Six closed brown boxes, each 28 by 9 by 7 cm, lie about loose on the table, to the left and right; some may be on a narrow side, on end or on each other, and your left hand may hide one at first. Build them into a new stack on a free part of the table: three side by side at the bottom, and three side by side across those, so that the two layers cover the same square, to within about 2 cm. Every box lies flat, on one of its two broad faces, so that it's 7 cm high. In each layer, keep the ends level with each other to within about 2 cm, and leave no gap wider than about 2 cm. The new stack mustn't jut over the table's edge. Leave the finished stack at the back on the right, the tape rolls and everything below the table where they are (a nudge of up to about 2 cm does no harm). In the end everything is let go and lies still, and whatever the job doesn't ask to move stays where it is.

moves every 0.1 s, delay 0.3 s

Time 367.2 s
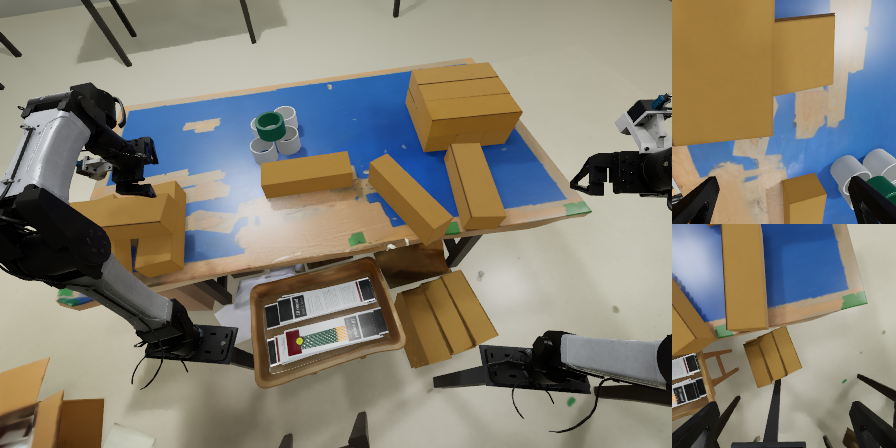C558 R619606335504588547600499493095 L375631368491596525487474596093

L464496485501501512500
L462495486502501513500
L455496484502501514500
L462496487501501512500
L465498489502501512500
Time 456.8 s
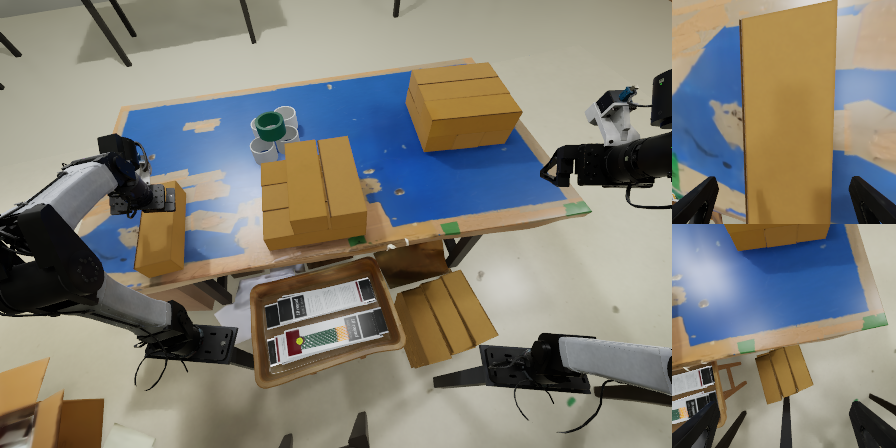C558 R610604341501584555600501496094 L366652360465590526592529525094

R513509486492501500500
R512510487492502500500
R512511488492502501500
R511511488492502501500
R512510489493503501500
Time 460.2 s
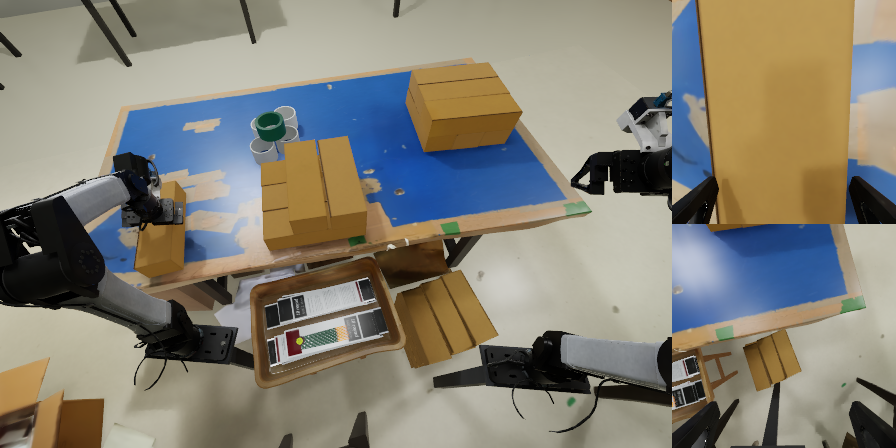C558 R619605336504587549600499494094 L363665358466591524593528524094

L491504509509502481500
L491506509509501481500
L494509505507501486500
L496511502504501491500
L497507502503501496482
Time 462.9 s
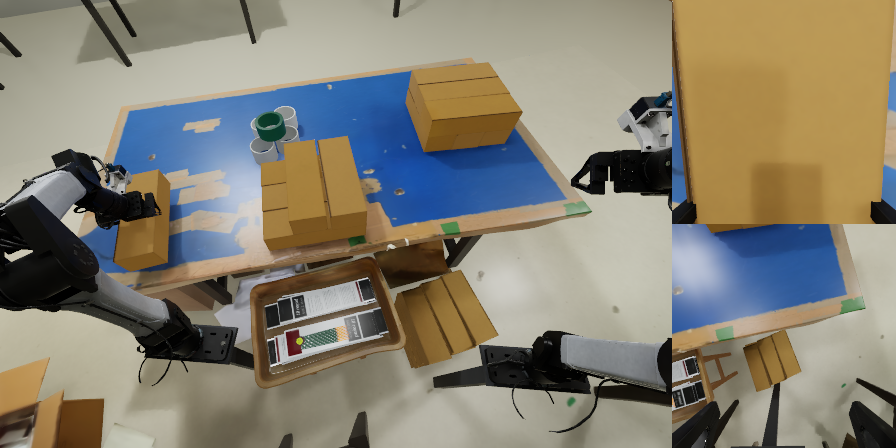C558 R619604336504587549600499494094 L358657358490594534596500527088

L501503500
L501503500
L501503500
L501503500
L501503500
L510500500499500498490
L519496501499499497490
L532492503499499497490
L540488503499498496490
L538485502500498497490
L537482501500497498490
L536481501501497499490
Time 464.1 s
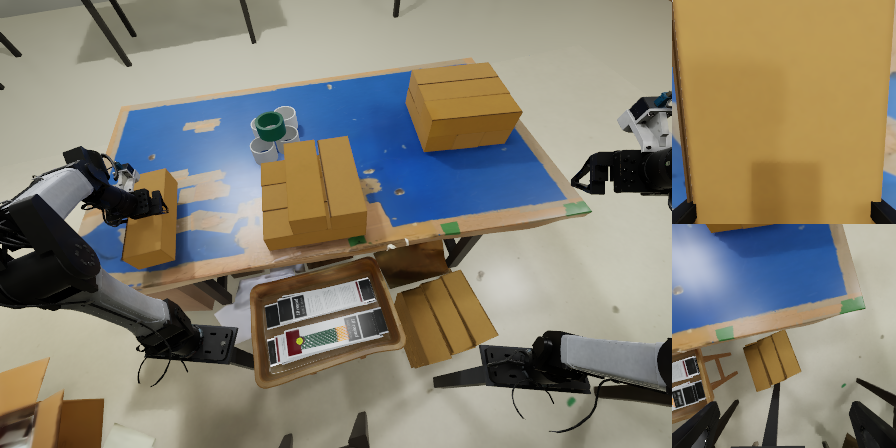C558 R619604336504587549600499494094 L366657361495594532597497525088

L539481502500497499490
L525483500501497500490
L523482501501496501490
L525481503502496501490
L532479505502497501490
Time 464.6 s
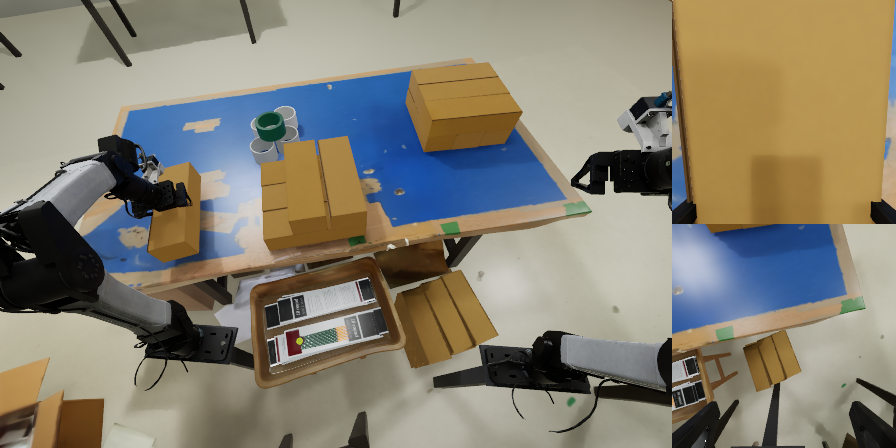C558 R619604336504587549600499494094 L385654364501595532597491523088

L526481504503498501490
L524481504503497501490
L525481504502497501490
L532479506502498500490
L524482505
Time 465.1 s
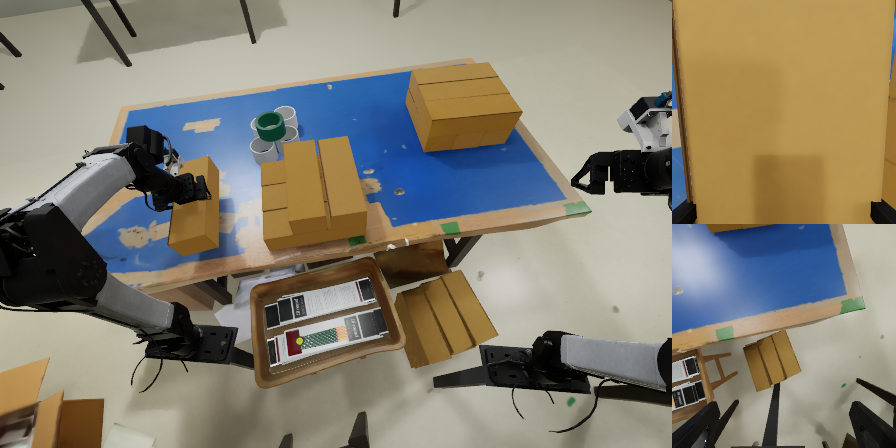C558 R619604336504587549600499494094 L397651366503595532597489522088

L524487505
L525491504500497501490
L532491506500498500490
L525492505
L524492506
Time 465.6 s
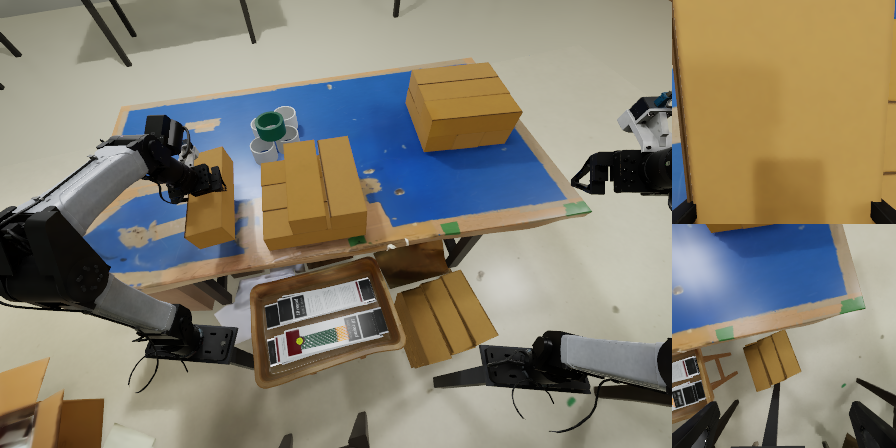C558 R619604336504587549600499494094 L409646369505594534597487522088

L525492507500497501490
L532491509500498501490
L525493507
L521494506501498500490
L517496505501498501490
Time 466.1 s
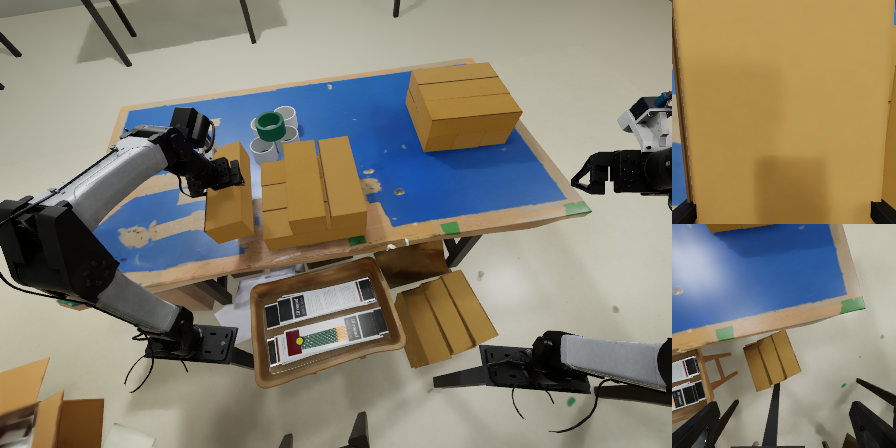C558 R619604336504587549600499494094 L426643373510593534597483518088

L517496507
L518495507502499501490
L514495506
L506495505502498502490
L503496506502499502490
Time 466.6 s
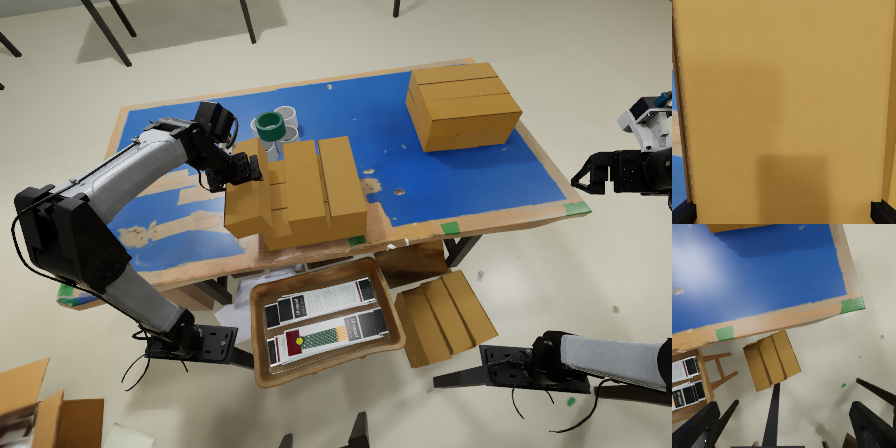C558 R619604336504587549600499494094 L436643374513593534597481517088

L502498505502499503490
L503499505502500503490
L504500505502500503490
L505499506502500503490
L504498507503500503490
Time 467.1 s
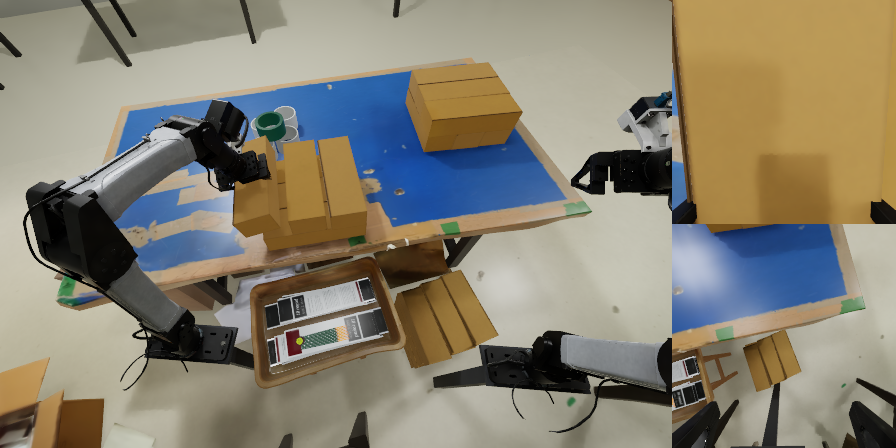C558 R619604336504587549600499494094 L440643375513593533597480516088

L502497507503499502490
L499496506504499502490
L497495507504499503490
L496495507504499503490
L496495506503499503490
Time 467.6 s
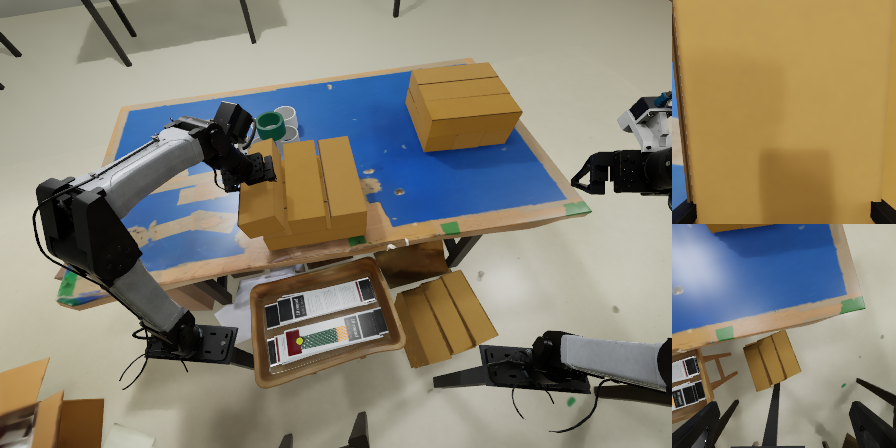C558 R619604336504587549600499494094 L442644375514594532597480515088

L496495506503499503490
L497496506503499502490
L497497504502499502490
L498499502
hold
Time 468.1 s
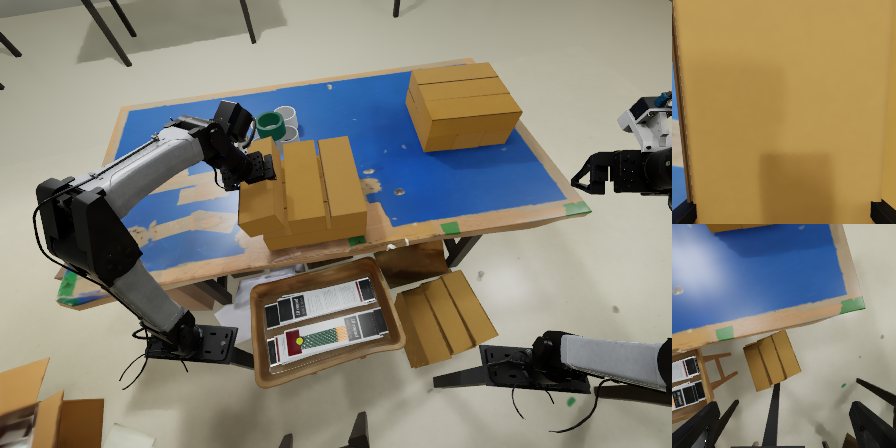C558 R619604336504587549600499494094 L441643376512593534597482516088

hold
hold
hold
L507506503501501499490
L513512506502501499490
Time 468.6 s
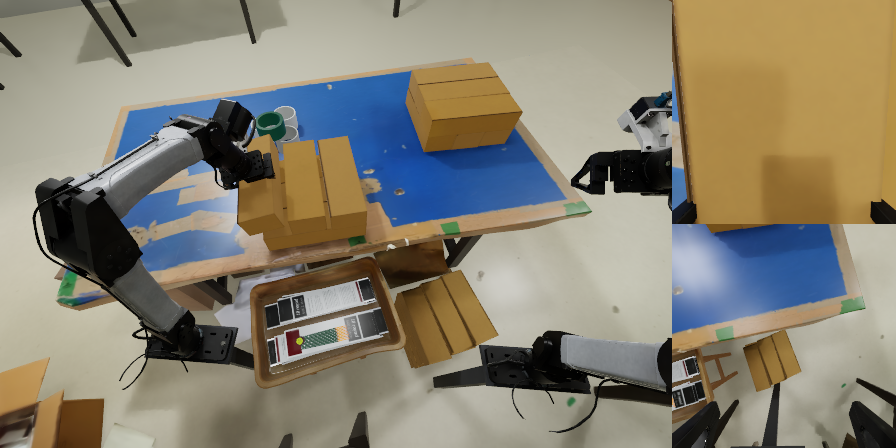C558 R619604336504587549600499494094 L441643377511593535597482516088

L514520505
L511527503
L503530499
L498529497498499501490
L496522497
L497516497
L497513497498500501514
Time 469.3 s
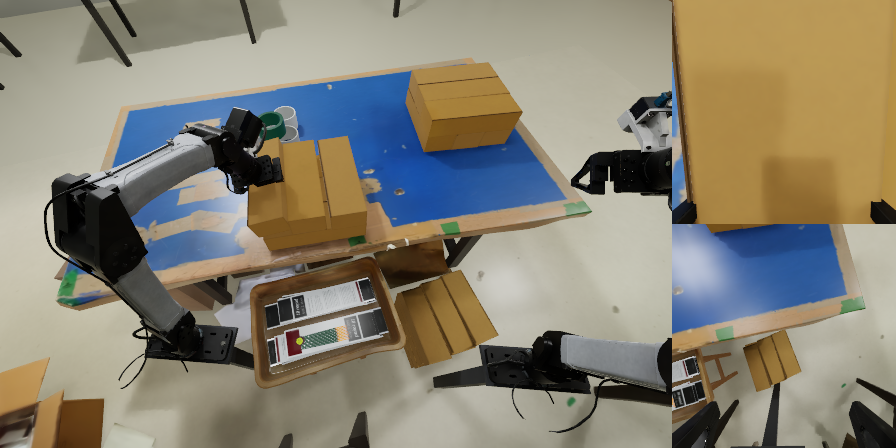C558 R619604336504587549600499494094 L445650378512592536597482514088

L497513497498500501508
L497513496498500501506
L494515492496499502500
L493516491495499502500
L493516490495499502500
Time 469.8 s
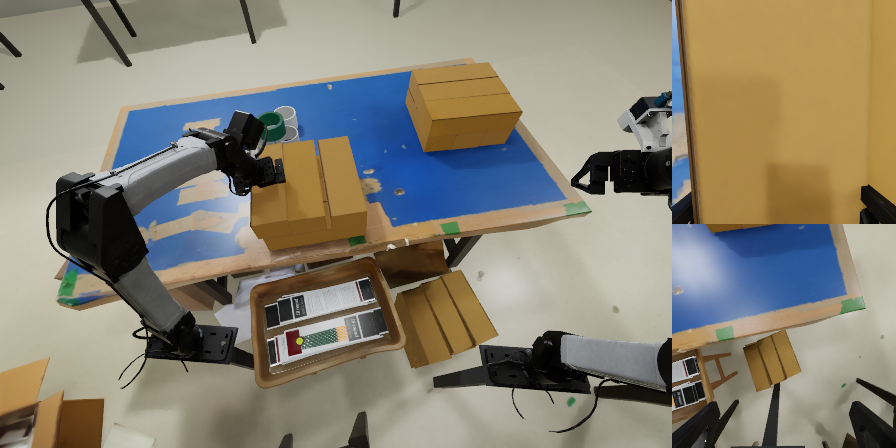C558 R619604336504587549600499494094 L446650380513591539597480513093

L495502490496500496500
L497487489497500490500
L496482490497500487500
L495478491499500486500
L501482492499500490500
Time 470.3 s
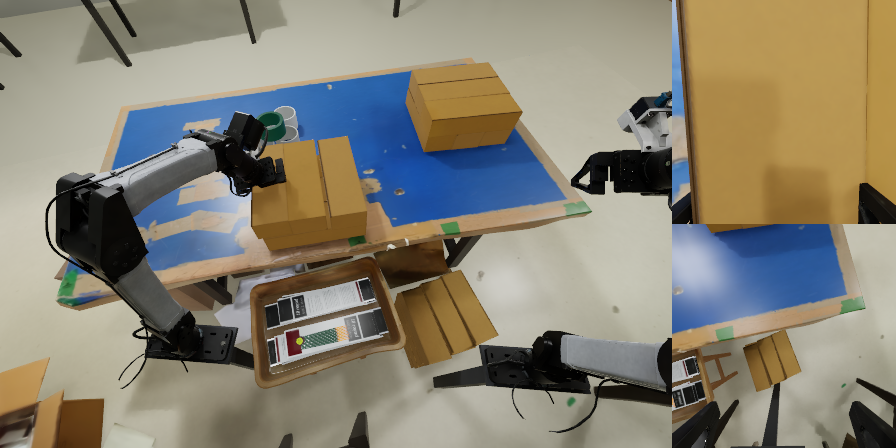C558 R619604336504587549600499494094 L446651380515590540597478514094

L505488493499500494500
L509494494499501497500
L507495495499501497500
L506495495
L505495496
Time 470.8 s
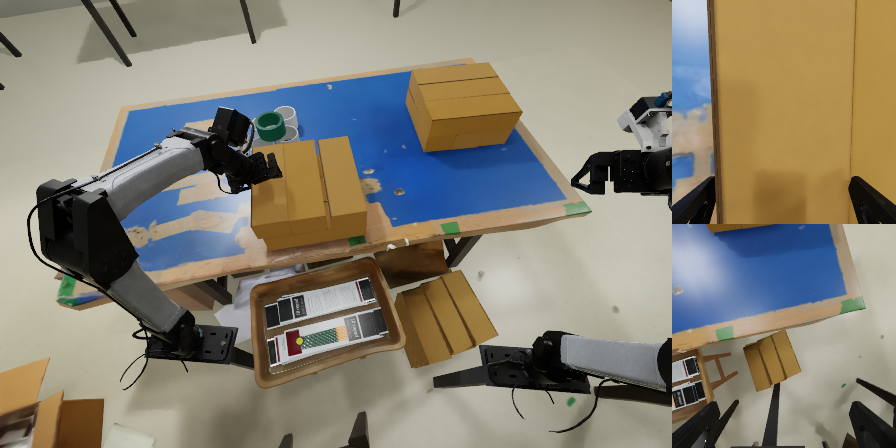C558 R619604336504587549600499494094 L445647379523589540594469515094

L504495496
L504495496
L504495496
L504495496
L503495497
L502495497
L502496498
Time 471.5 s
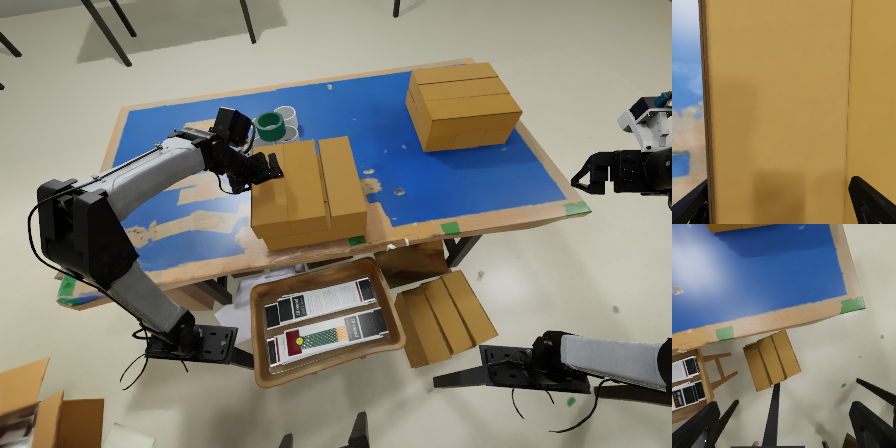C558 R619604336504587549600499494094 L446647379524589540593468515094

L502496498
L502497500
L502497500
L501498501
L501498501
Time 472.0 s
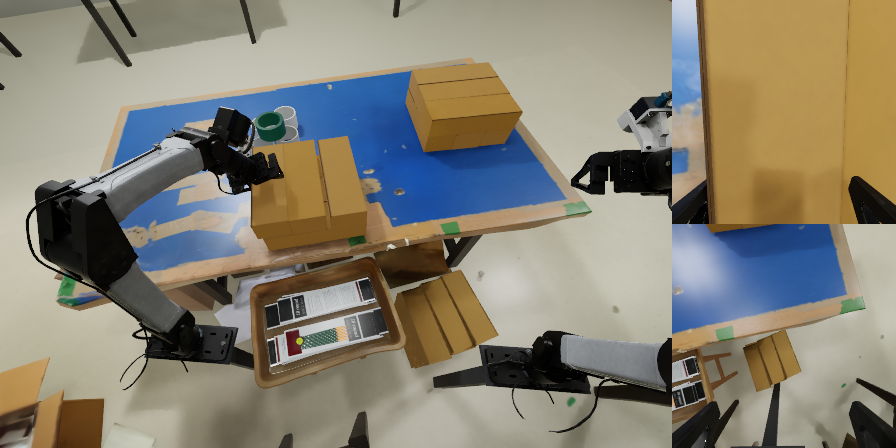C558 R619604336504587549600499494094 L446646378525589539593467515094

L501498501
L501498501
L501498501
L501498501
L501499501
L501499501
L501499501
L496491498499501501500
L490484494498501501500
L485475493
L480471492497501501500
L469472488499503506500
L458476482500505511500
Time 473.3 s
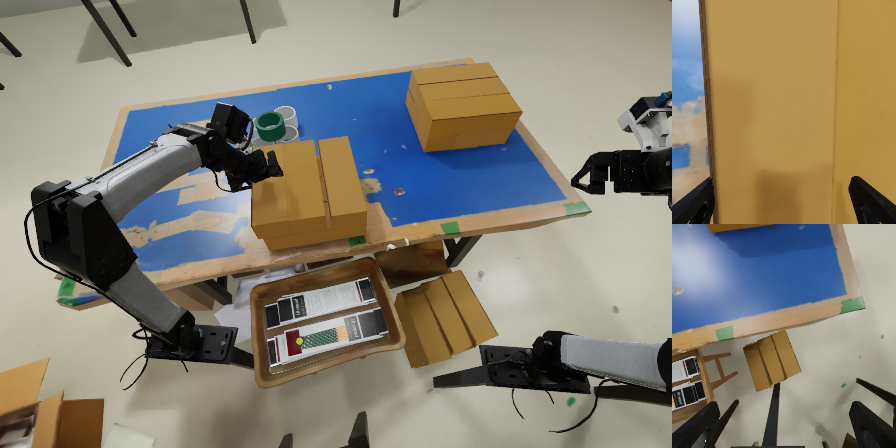C558 R619604336504587549600499494094 L446641377526588539593466514094

L453485474499506514500
L453487472499506514500
L458491476498505514500
L458492477499505514500
L456492478499504514500
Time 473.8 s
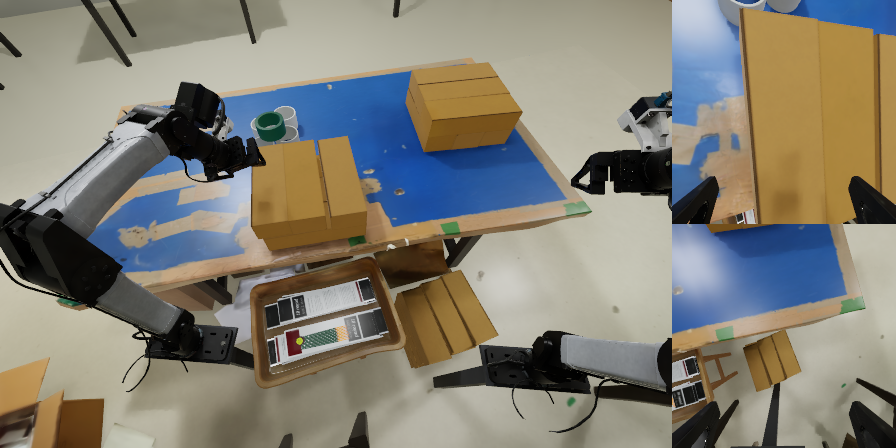C558 R619604336504587549600499494094 L436626372525587542595469507094

L459493481500502513500
L465494485500501511500
L476500491499501509500
L483506496497500507500
L486510499496499506500
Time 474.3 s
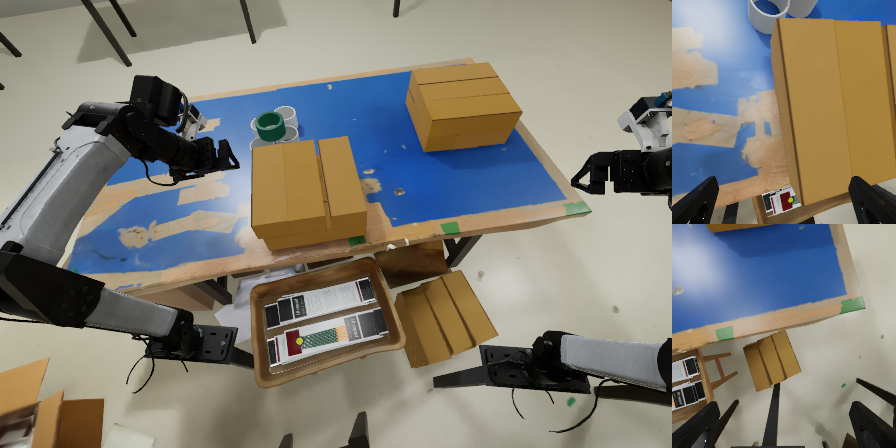C558 R619604336504587549600499494094 L425618364520587545597477501094

L488510500496498506500
L488510501497498505500
L488510501497498505500
L490510501497498504500
L493510500497499504500
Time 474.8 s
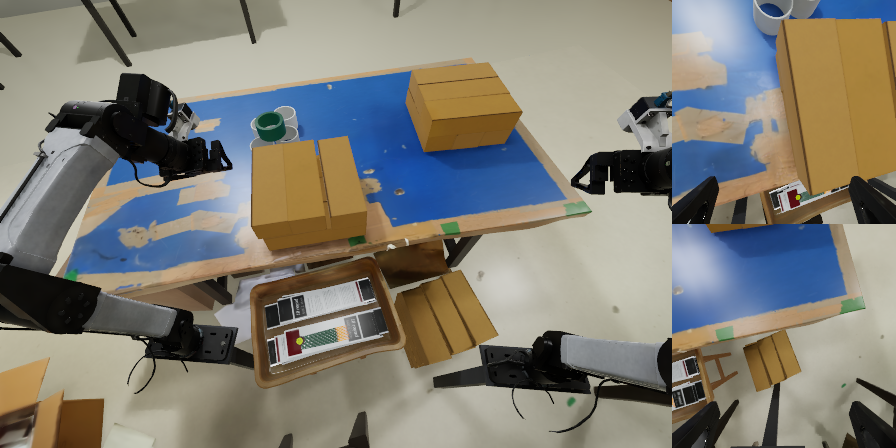C558 R619604336504587549600499494094 L423617363518587545598480500094

L497509500497500502500
L499507500
L500505499
L500503499
L500502499
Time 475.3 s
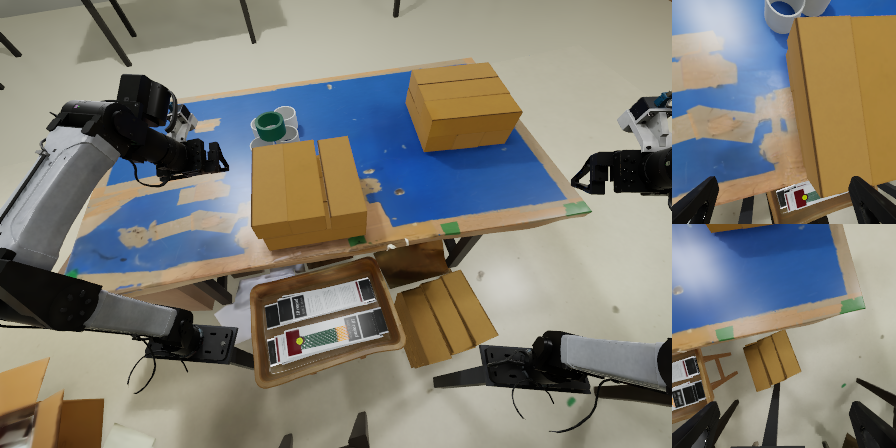C558 R619604336504587549600499494094 L421619363514589544599483502094

hold
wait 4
L502500502502505500500
L503500503503511500500
L504501506506517499500
L506501509508523498500
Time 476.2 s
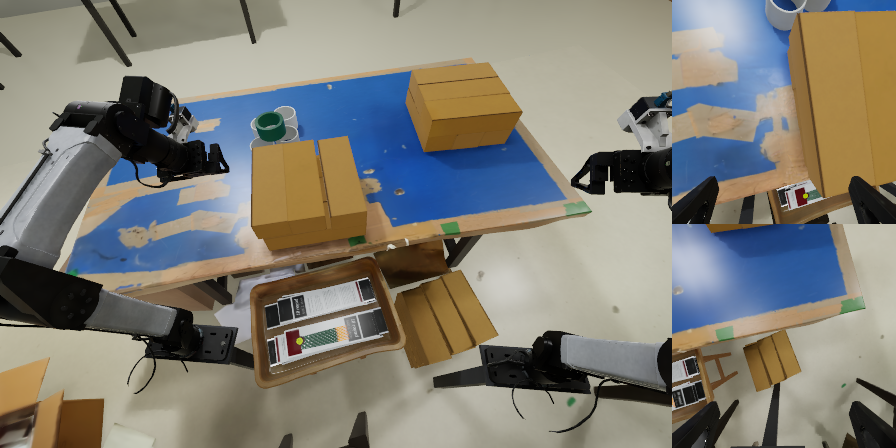C558 R619604336504587549600499494094 L420620363514589543599484501094

L507504511510526498500
L508503511511529497500
L508504511512530497500
L509504512512531497500
L510507512512531497500
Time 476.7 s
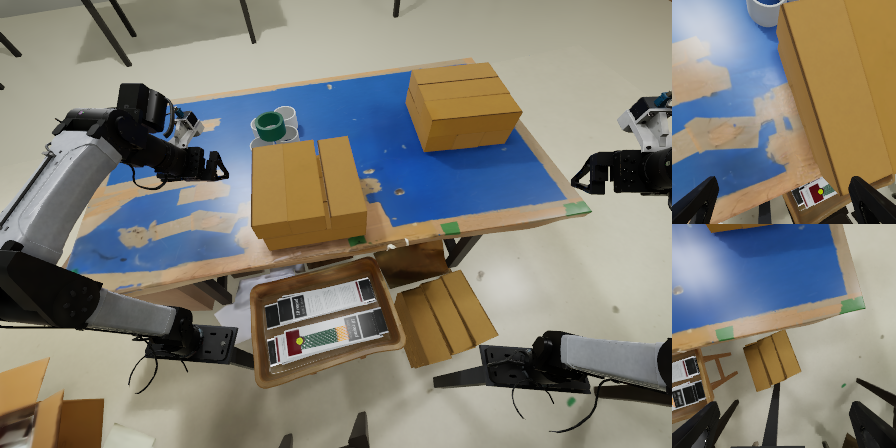C558 R619604336504587549600499494094 L419624364523588541597485479094

L511509512511531497500
L510511511511531497500
L510510510511531497500
L511511510511531497500
L512512509511531496500
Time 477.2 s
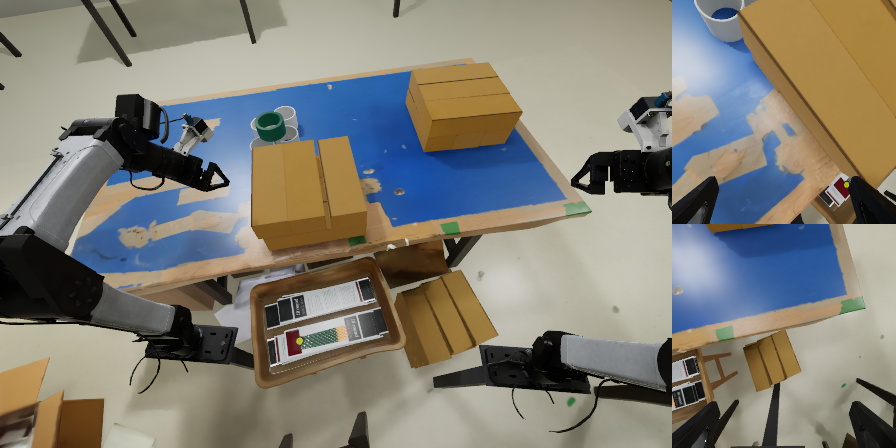C558 R619604336504587549600499494094 L419630367538584537582487445094

L512513509510531496500
L512514508510530496500
L513514509510530496500
L514512509511530495500
L515512511512529495500
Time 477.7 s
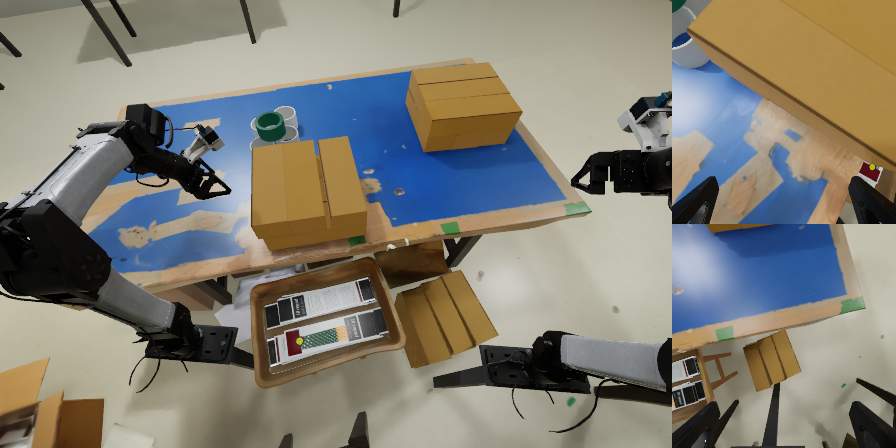C558 R619604336504587549600499494094 L420639370550582527559491420094

L516512512512528495500
L518512512510525495500
L519510512509520495500
L519507511508516494500
L519503509507513494500
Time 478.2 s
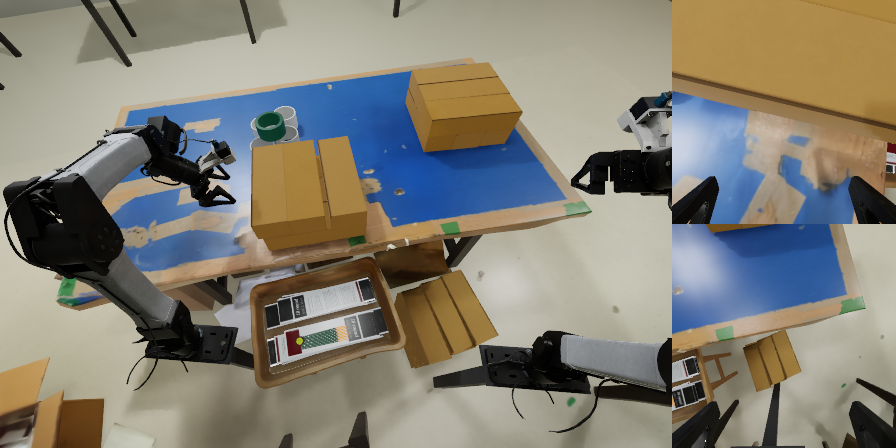C558 R619604336504587549600499494094 L422650373558580516531497405094

L519500507505509494500
L518499506503506495500
L517498505502505495500
L516499504501504495500
L515500503500503495500
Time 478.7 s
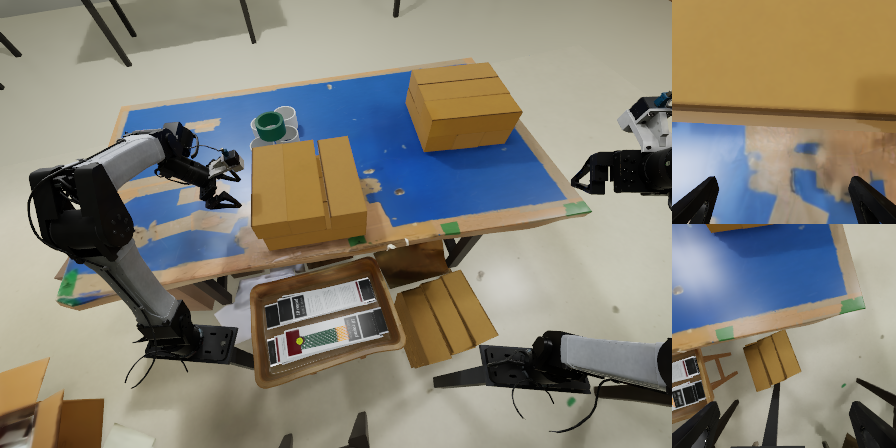C558 R619604336504587549600499494094 L425654375560579512520500402094

L515500503500502495500
L515498502500502495500
L513498501500502495500
L511498500499501495500
L510498500499501495500
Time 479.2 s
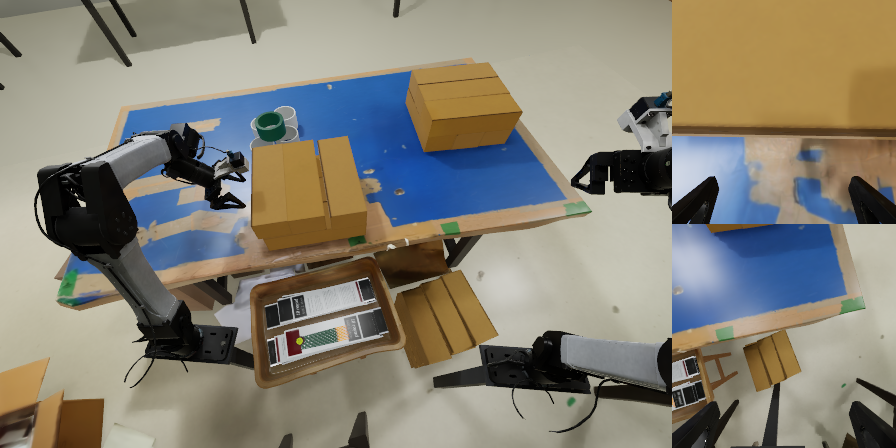C558 R619604336504587549600499494094 L427656376560579512517501402094

L510498499498501495500
L510498498498501495500
L509497498498501496500
L506496499499500497500
L503497500
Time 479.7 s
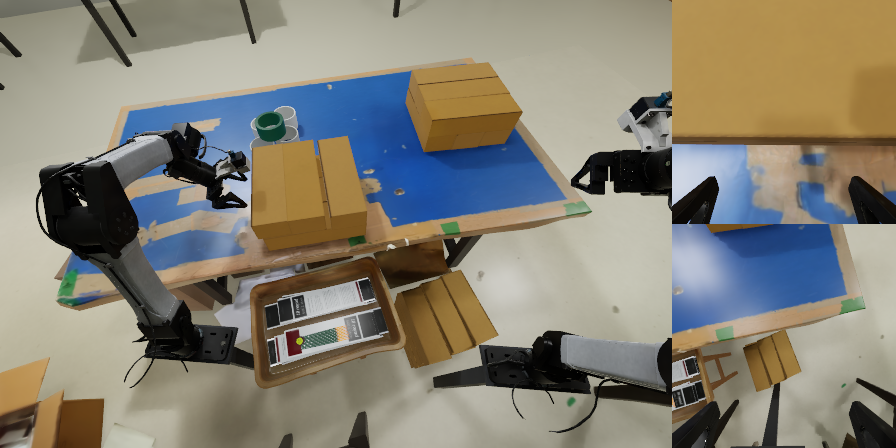C558 R619604336504587549600499494094 L428656376562578511517501401094

L501498501
hold
hold
hold
hold
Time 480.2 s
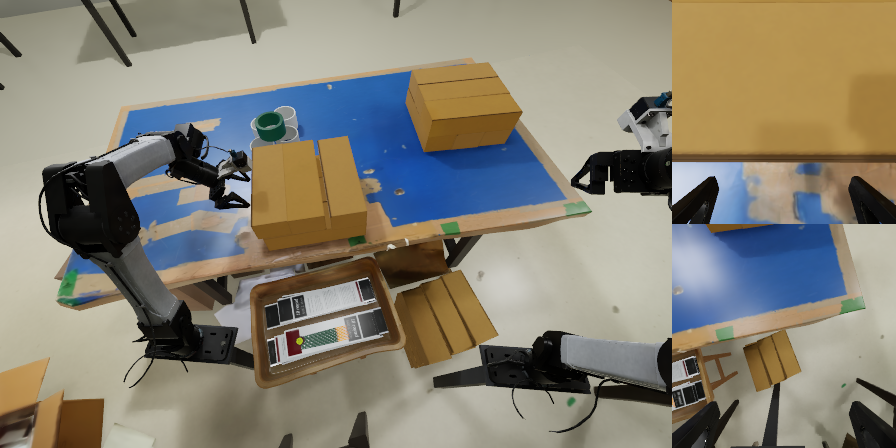C558 R619604336504587549600499494094 L430656376564576511517500401094

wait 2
L504498502
L508498503
L511499503
L511500503
L509501504
L504501504
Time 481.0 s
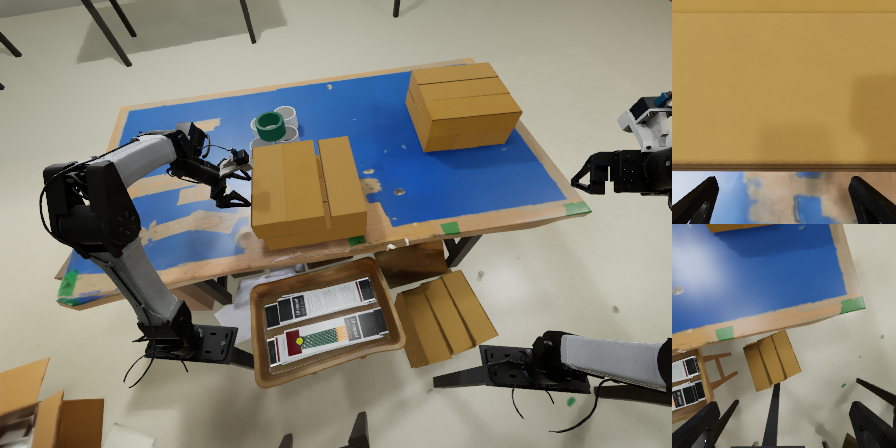C558 R619604336504587549600499494094 L432655376564576510516500401094

L505501504
L507501504
L510501504
L509501504
L508501504
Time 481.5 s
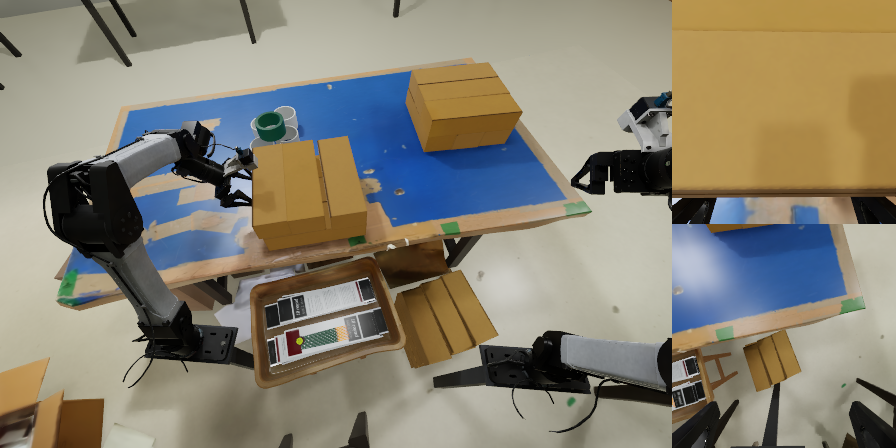C558 R619604336504587549600499494094 L435655376564576510517498401094

L506501504
L505501504
L505500503503501500500
L505500504503501500500
L505500503503501500500
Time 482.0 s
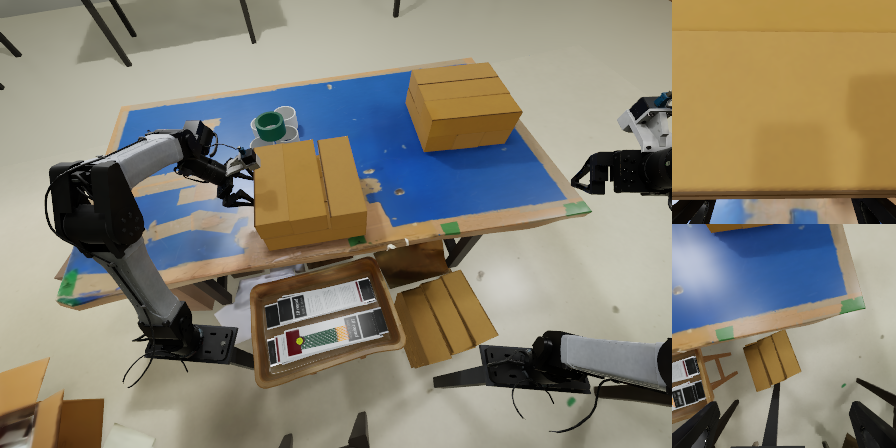C558 R619604336504587549600499494094 L436655376564577510517498402094

L504500502
L502501501
hold
hold
L499501498
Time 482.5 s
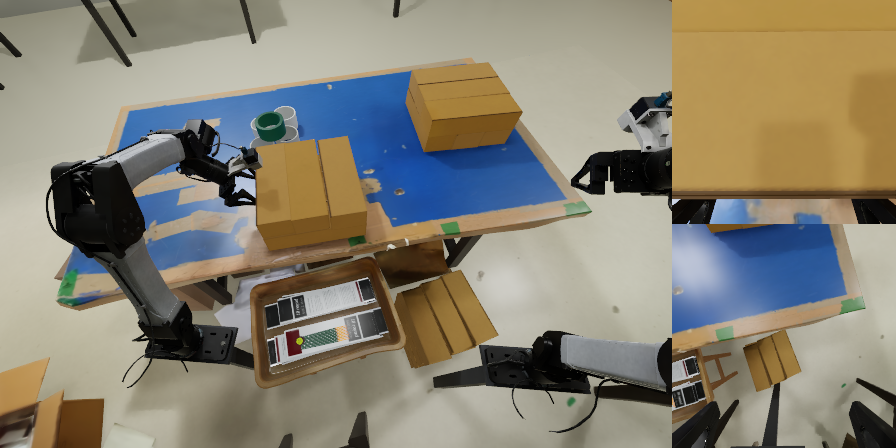C558 R619604336504587549600499494094 L437655377563577511517500401094

L499500498
L499500497
L499499497
L499499497
L499499497
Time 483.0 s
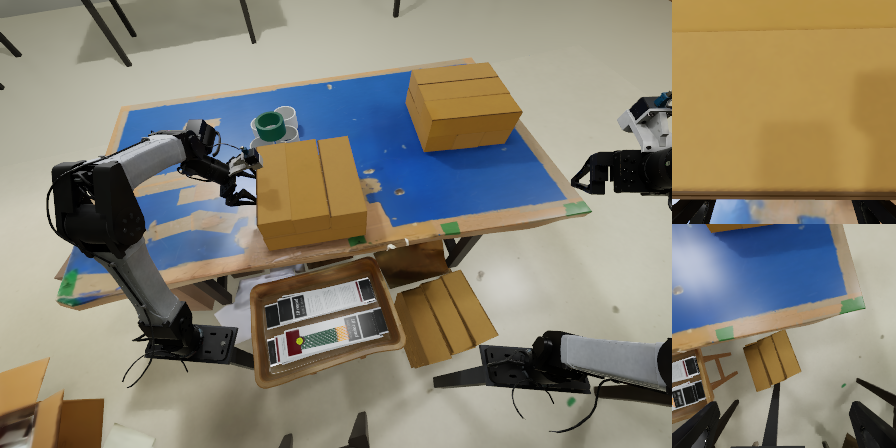C558 R619604336504587549600499494094 L437655378563577512517501401094

L499499497
L491495494498501499500
L484492490498502500500
L480483491497495500500
L477475494497487502500
L476464493497480503500
L476460489496476504500
L473462486495474505500
L471467485493472506500
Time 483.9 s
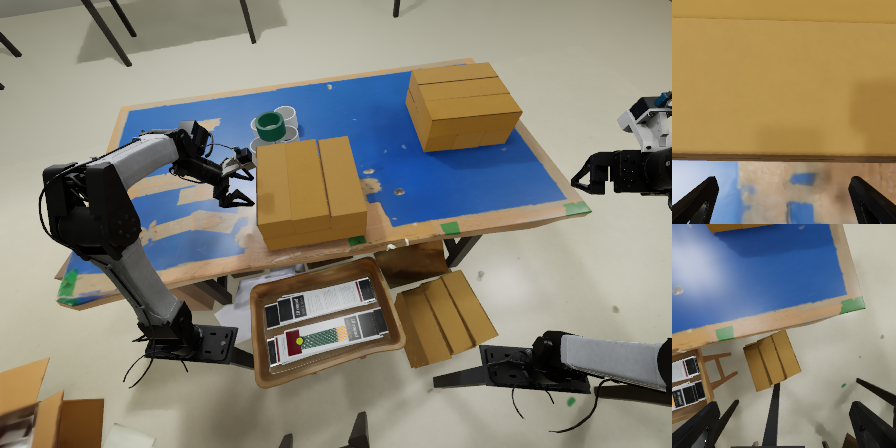C558 R619604336504587549600499494094 L433648374564576515525498403094

L470471485492471507500
L469472485492471507500
L469472485492471507500
L469472485493470507500
L470471487494472507500
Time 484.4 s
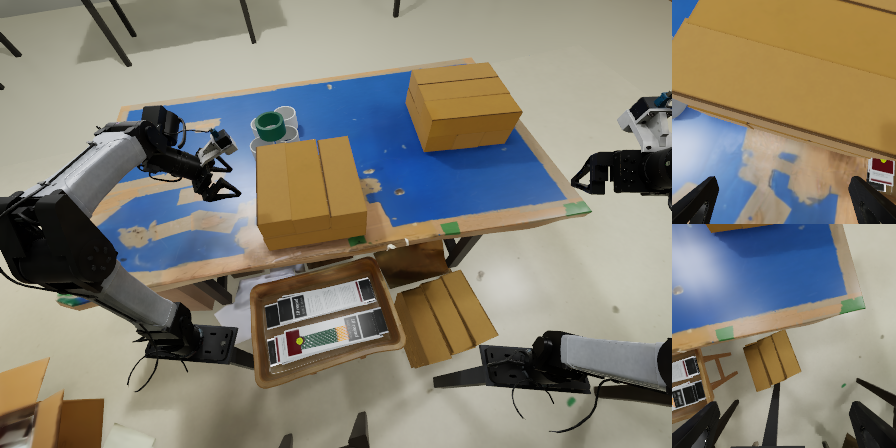C558 R619604336504587549600499494094 L426633368556578528551494414094

L471469490496474507500
L474471495499479507500
L478475498501483506500
L482484500501488506500
L484489502501491505500
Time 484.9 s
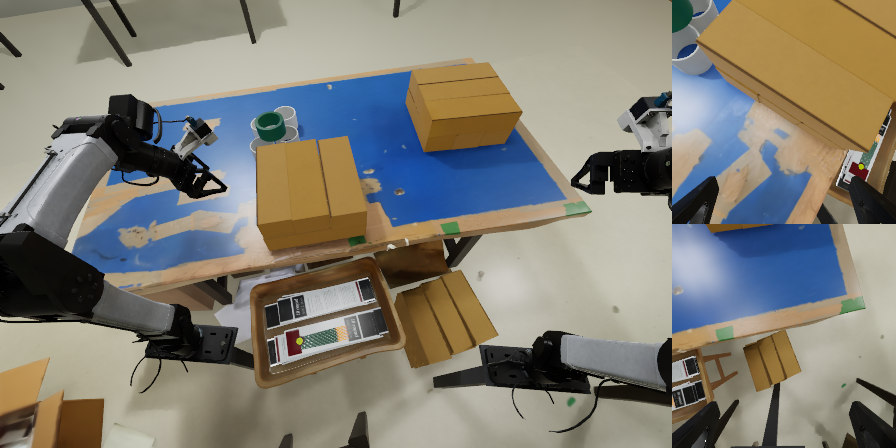C558 R619604336504587549600499494094 L420623363545581536571491430094

L486492504502493505500
L486493504502494505500
L487492505503494505500
L487492505503494505500
L489493505503495504500
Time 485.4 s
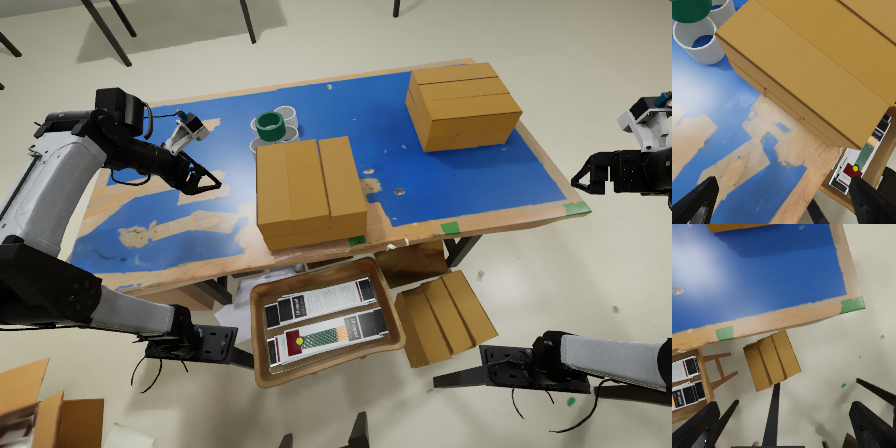C558 R619604336504587549600499494094 L419621362543582537575491434094

L493495503503497503500
L496497502
L499498502
L500499502
L500499502
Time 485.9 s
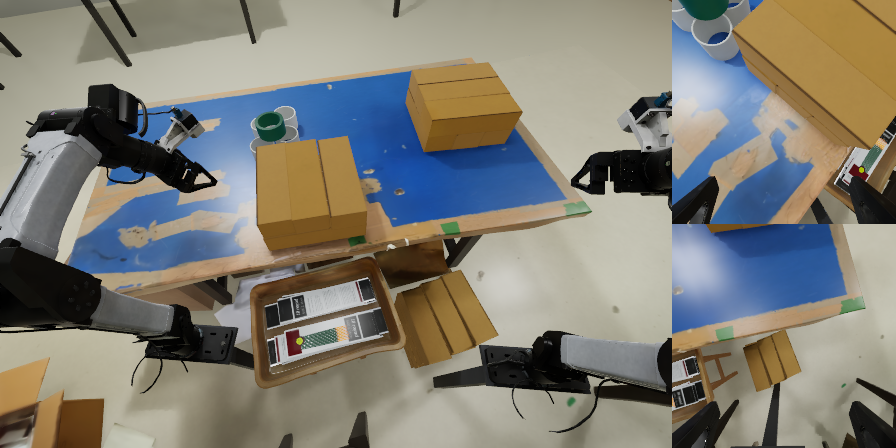C558 R619604336504587549600499494094 L416620362537583541578495438094

L501499502
hold
hold
hold
hold
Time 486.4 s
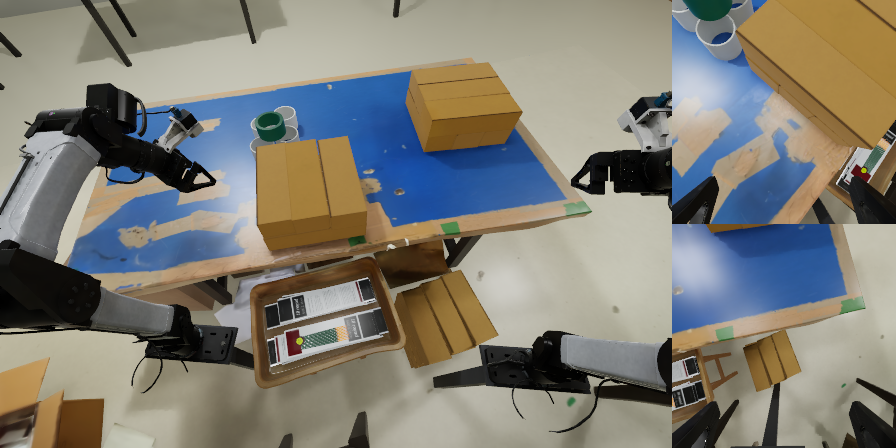C558 R619604336504587549600499494094 L416620363537583541578496438094

hold
hold
hold
hold
hold
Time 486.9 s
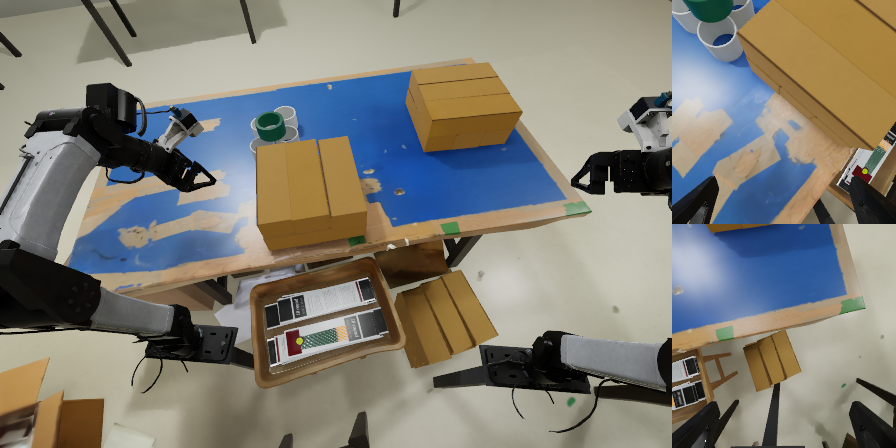C558 R619604336504587549600499494094 L416619363537583541578496438094

hold
hold
hold
hold
hold
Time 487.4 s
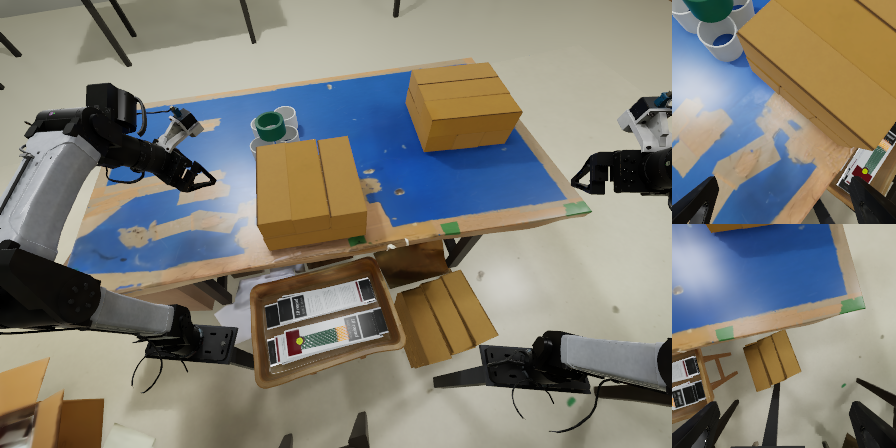C558 R619604336504587549600499494094 L416619363537583541578496438094

hold
hold
hold
hold
hold
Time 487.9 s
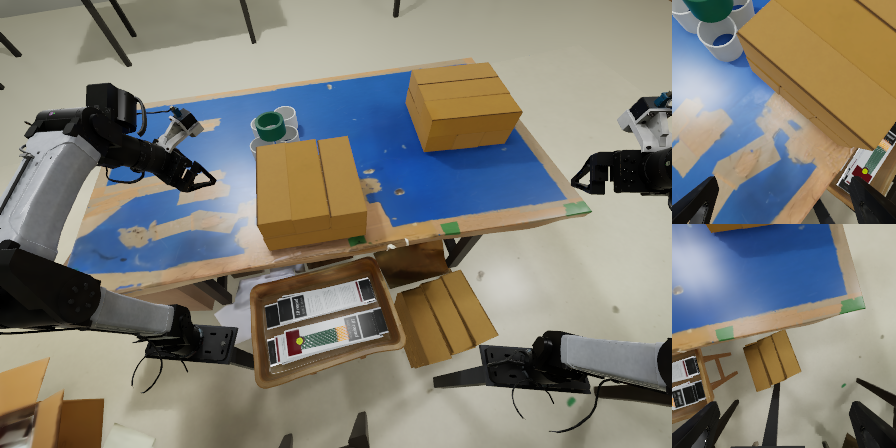C558 R619604336504587549600499494094 L416619363537583541578496438094

done
